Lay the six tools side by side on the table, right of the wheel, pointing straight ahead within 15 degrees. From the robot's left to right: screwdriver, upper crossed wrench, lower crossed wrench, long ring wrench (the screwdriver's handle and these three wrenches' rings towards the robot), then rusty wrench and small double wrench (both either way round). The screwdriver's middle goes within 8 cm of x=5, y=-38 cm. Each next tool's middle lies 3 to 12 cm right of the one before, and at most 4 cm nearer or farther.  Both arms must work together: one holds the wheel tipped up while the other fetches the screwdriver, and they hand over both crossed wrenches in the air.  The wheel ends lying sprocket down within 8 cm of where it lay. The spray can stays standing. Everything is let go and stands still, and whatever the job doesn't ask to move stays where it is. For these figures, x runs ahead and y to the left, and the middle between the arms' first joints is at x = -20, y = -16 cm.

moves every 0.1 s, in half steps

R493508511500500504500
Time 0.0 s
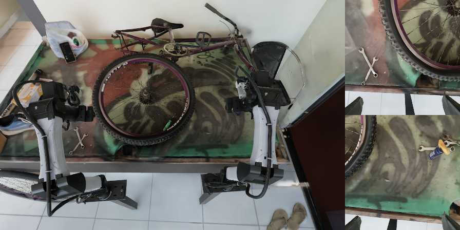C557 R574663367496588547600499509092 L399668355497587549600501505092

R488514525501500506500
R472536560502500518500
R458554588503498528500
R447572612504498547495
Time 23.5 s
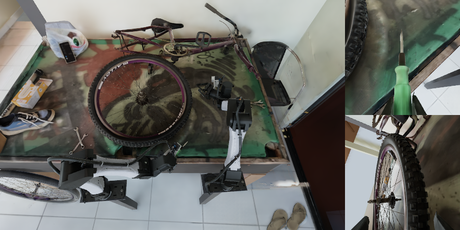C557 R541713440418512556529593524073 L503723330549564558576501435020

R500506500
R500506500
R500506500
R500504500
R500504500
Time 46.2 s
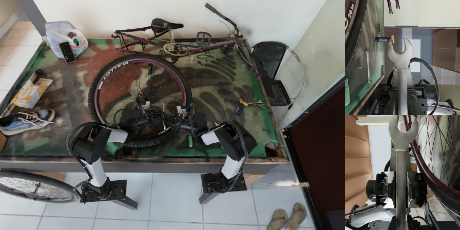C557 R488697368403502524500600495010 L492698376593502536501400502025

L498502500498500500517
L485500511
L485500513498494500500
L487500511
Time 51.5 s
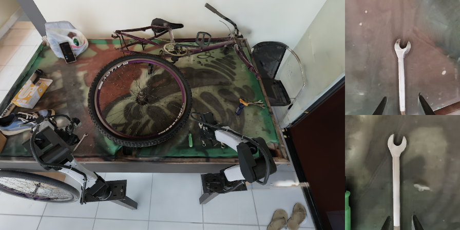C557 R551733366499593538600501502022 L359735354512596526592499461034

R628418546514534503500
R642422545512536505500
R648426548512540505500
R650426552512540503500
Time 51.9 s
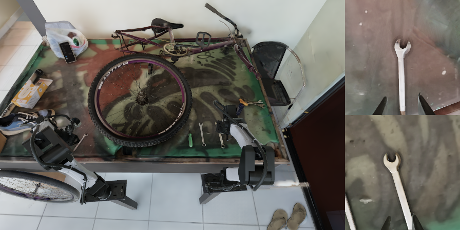C557 R576724371510591539597500475022 L359735354512596526592499461034

R651434556510544501500
R653444557508548501500
R653452559508550501505
R653454562510554499505
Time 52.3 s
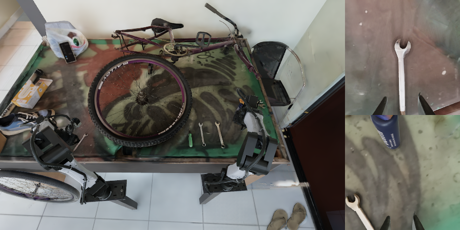C557 R601717381521590538587501451024 L359735354512596526592499462034

R647460566510554497500
R643464566508556497500
R638472569509556495500
R636478575511556495500
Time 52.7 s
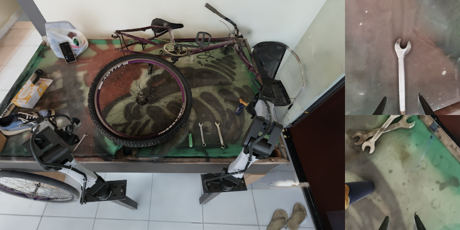C557 R623715393532589533572501430026 L359735354512596526592499462034

R627494584511554493500
R618506591513554493500
R593528599511552493500
R571542603511550495500
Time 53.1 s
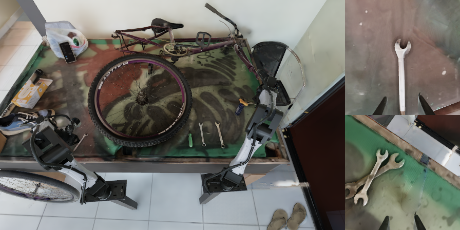C557 R639720410542587528553501415026 L359735354512596526592499462034

R540550592511544495500
R508550585511538495500
R488536563509528495500
R489524549509524495500
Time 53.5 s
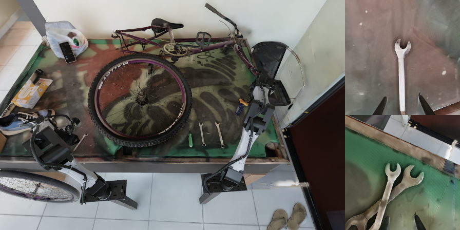C557 R639731423547586523541502409026 L359735354512596526592499462034

R499508528508520497500
R506500517508516497500
R509494507506512497500
R509492507504508496500
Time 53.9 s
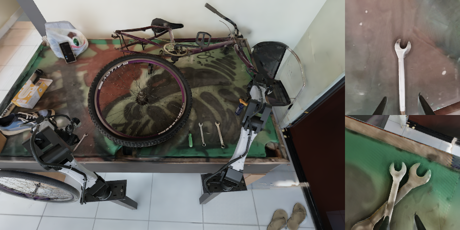C557 R638732425549585521536503407026 L359735354512596526592499462034

R507492507504506498500
R507492509504506498500
R507494509504506498500
R507494507
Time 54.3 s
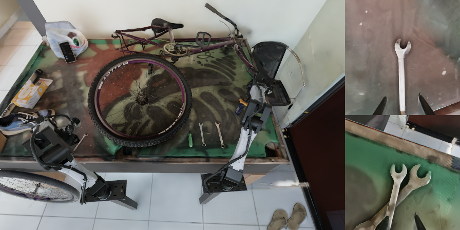C557 R639732426549584522534504406026 L359735354512596526592499462034

R504496504
R502496502
hold
hold
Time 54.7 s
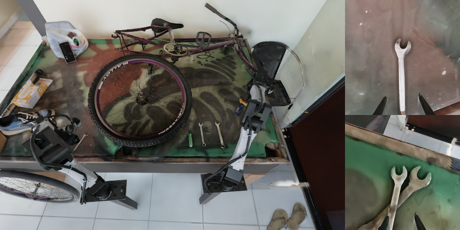C557 R639731426550584522533505406026 L359735354512596526592499462034

hold
hold
R505514509
R512526517
R516536518
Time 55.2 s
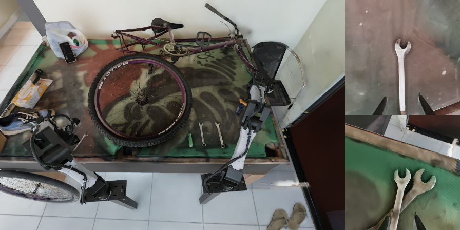C557 R640734428550584522533505406026 L359735354512596526592499462034

R519540514
R519530508
R520518504
R520512504
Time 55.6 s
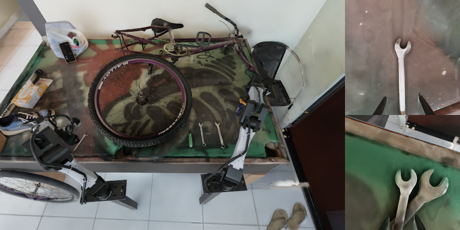C557 R641739430550584521533504406026 L359735354512596526592499462034

R520510504
R514512501
R510514497
R511512495
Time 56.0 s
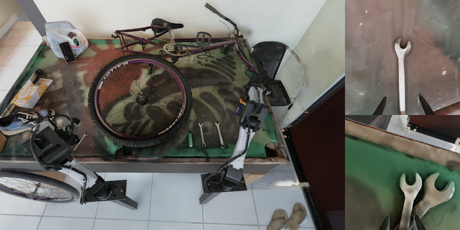C557 R641740432551583523533506406026 L359735354512596526592499462034

R507514489
R507516487
R507516487
R507516487496498502500
R507516487494498501500
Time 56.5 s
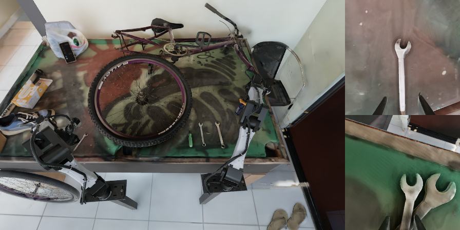C557 R642740432551583523533506406026 L359735354512596526592499462034

R507512487
R505512488
R505514488496500504474
R505514488498500504474
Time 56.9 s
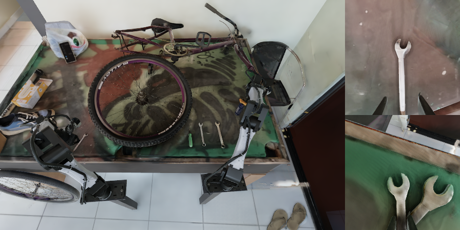C557 R643740431551583522534505406011 L359735354512596526592499462034

R501512492498500504490
R497512494498500504490
R495512493498500504490
R495512493
R495512493
R495512493
R495512493
R495512493
R496506496 L502514504
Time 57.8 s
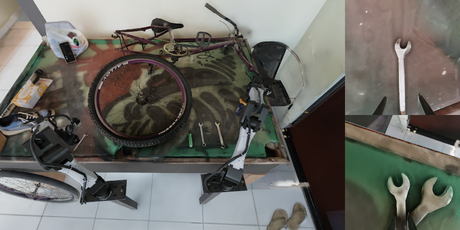C557 R643740431552583523534505406011 L359735355512596527592499462034

R496498496500500502490 L503530506500498500500
R498472500504498500490 L510544505
R500450502506498499490 L520552500494498495500
R504414478504482500490 L527550490493498493500
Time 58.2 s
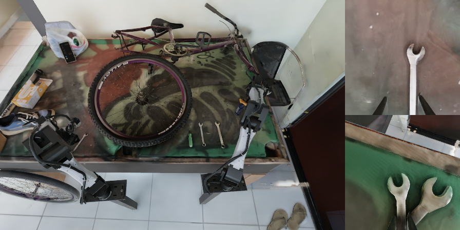C557 R643740430551583523535504406011 L356739358509595529593502463034

R510378455504470502490 L529544491493500493500
R507360430506452503490 L527536488493500493500
R499346424512442499490 L527536488492500495500
R469360421514428497490 L528534483492502495500
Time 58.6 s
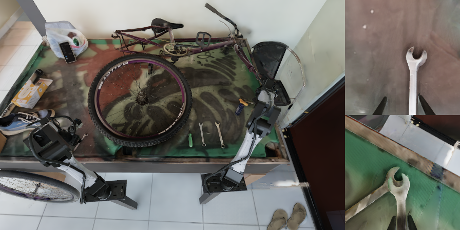C557 R644730414541587528551503414011 L357743358509595529593502464034

R447384423514420499490 L528532479492502495500
R421420426512414499490 L524526480492502495500
R408444431512412497490 L522520482492502495500
R395462440513410495490 L522518484494502495500
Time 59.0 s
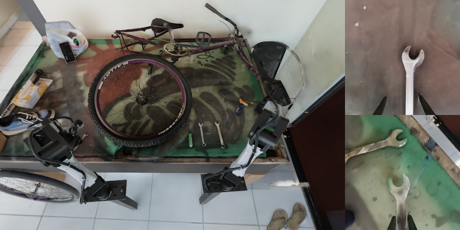C557 R634725396524588540579506439011 L358744357510595529593501464034

R388468447515410491490 L520516484494502495500
R385476457517412488490 L520516484494502495500
R383484461517416486490 L520516484494502495500
R386494471517426486490 L517512488494502497500
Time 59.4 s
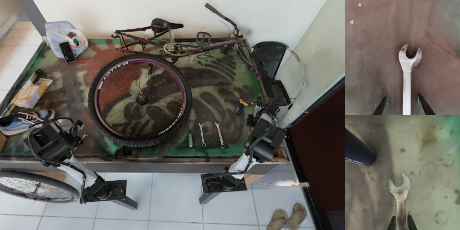C557 R616730383507588547596506474011 L358745357510595528593501464034

R389502480515432485490 L515512489
R408514493515444487490 L515512489496502498466
R425524503515454491490 L515512489496502498466
R455524514513470493490 L517512488494502495489
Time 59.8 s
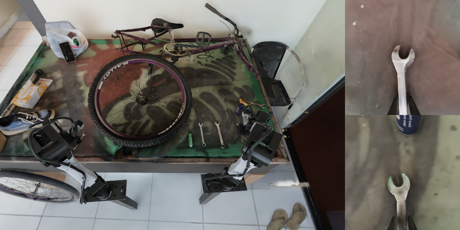C557 R604738377499587550600502498011 L358745357509595529593502464010

R472522519512480497490 L517512488492502495491
R482516522510486499490 L515512487494502495491
R482510516506490501490 L513510489494502495491
R485500515504492500490 L515510489494502495491
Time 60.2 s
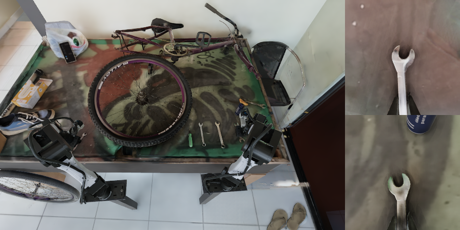C557 R603741378498585553600500503011 L358745357509595529593502464010

R485498513502494502490 L513510489494502497491
R485498511502494502490 L513510489494502497491
R485498511502494502490 L513510489494502495491
R485498511502494502490 L513510489494502495491
R485498511502494502490 L513510489494502497491
R487498509 L513510489494500497491
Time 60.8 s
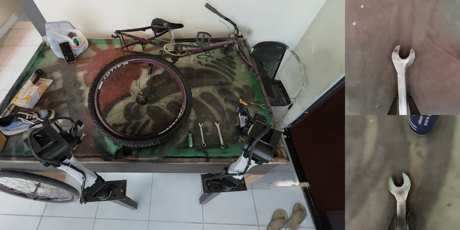C557 R602742379497584554600501504011 L358745357509595529593502464010

R489498509 L513510489494500495491
R493498505 L515510489494502495491
R495496506 L515510489494502497491
R498496504 L513510489494502497491
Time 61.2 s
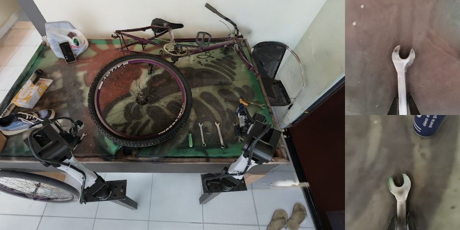C557 R601742379496584554600501505010 L358745357509595529593502464010

R498496504 L515510489494502495491
R500496504 L515510489494502495491
R500496504 L513510489494502497491
R500496504502500500514 L511500493498502500491
R500496504502500500512 L511490495500502500491
R503484506504500498509 L508456499504500502491
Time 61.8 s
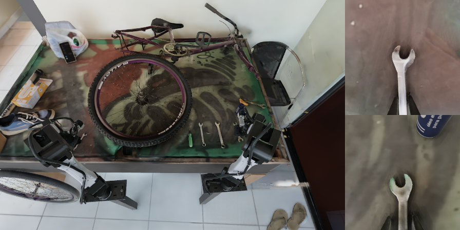C557 R601742379495584554600502506022 L359745357510595529593501464010

R507470509509500495500 L501422506510500505491
R504442516512500497500 L518376500512494497491
R502416524518502498500 L532340499517488490491
R465396531519502510500 L555328511522480482491
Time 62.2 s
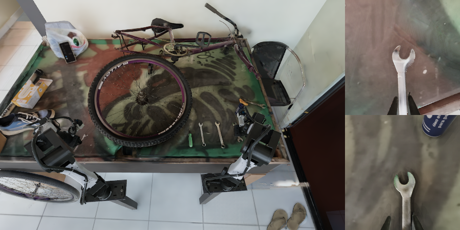C557 R598738378493585553600504507022 L367732351518595525594491467010

R429388533518504522500 L574332523528474477491
R393398524514506542500 L603356532527470466491
R378406519513510555500 L623372540526468458491
R370412512510512567505 L636394549525470452491
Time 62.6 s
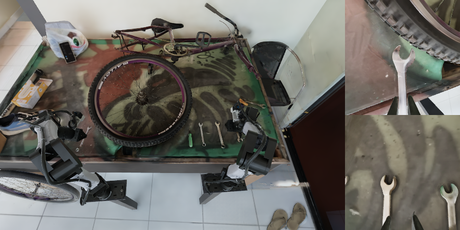C557 R580727380475580554597524509023 L384714353529589535595478477010

R365416505509510573505 L648410550521470444491
R364422495503506579507 L656432547516472435491
R361432485496500584500 L656446547512474431491
R363434479492496584506 L654454547507478426491
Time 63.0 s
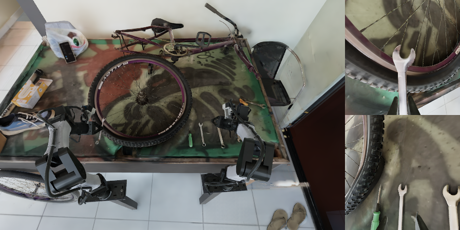C557 R558718380447565555581557511031 L408708361548576545588455483010

R364434473488492585500 L655456541501484424491
R366434469482488581500 L649458536495488423491
R371436464476484580500 L646460532489492423491
R379442461471482574500 L636462525485496424491
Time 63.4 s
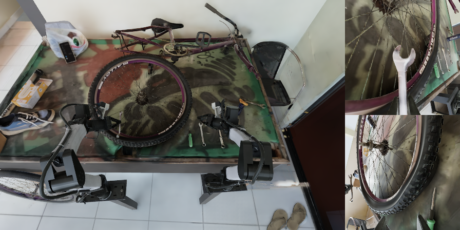C557 R536708378421539548552584518033 L432706370568555549570431482010

R387450457465482569500 L631466518479500428491
R394464456458484560500 L619476511472502433491
R402472455453484554500 L612486508466504437491
R409478459452488546500 L604490506463506442491
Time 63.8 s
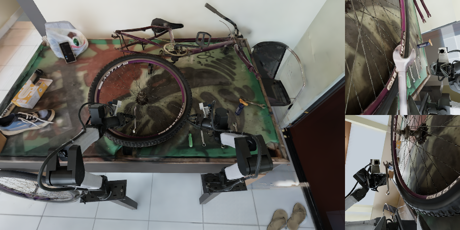C557 R516700372407515533522596517033 L452703375582532547545413481010

R415480466454490540500 L602492506461508446491
R428484473459496530500 L604492506460508450491
R439488484464502525500 L604494506460508452491
R460488496474508518500 L606492506460506458491
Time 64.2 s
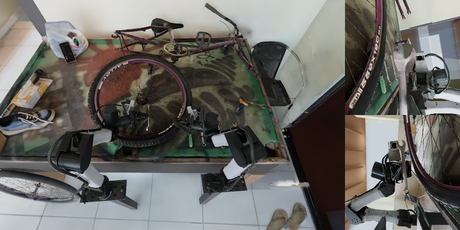C557 R502697366402504521505600504033 L471702376592514538521403486010

R476492504481512512500 L604494508459502462491
R495492512489514507500 L593484511467498469491
R505492513495514506500 L581474516474492473491
R509494513498512504500 L556466521486490481491
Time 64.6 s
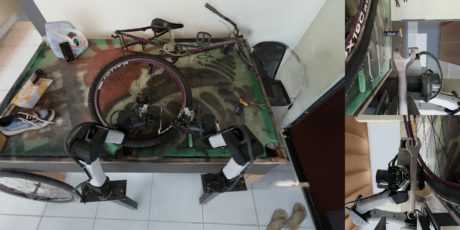C557 R499697365403502523502600497033 L487704373595507532507400502010

R509494511498510502500 L538456526495488486491
R507494511500508502500 L519458530501490488491
R507494509500508502500 L509460529505492490491
R507494509502508502500 L506462527507494493491
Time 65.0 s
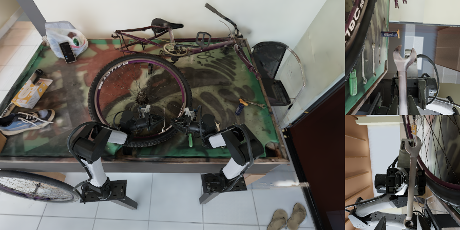C557 R499697366403502525501600496033 L490703374594506534503400507010

R506494505502506502500 L506464523509494495491
R504494504 L506464523511494495491
R502494502 L506464521511496495491
R502494500 L504470516508496497491
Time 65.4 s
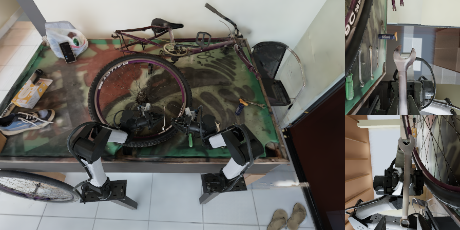C557 R500697367404502527501600496033 L490700376593504536502400505009

R502494500 L501480508506498499491
R502494500 L502488504
R502494500 L500492500
R500496498 L500492500
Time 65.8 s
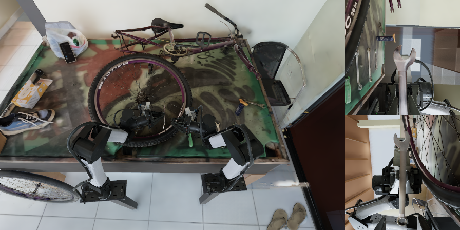C557 R500697367404502527501600496033 L491699377593503536502400504009

R500496498 L500494498
L500494498
L500494498
L500494498
L500494500
L500494500
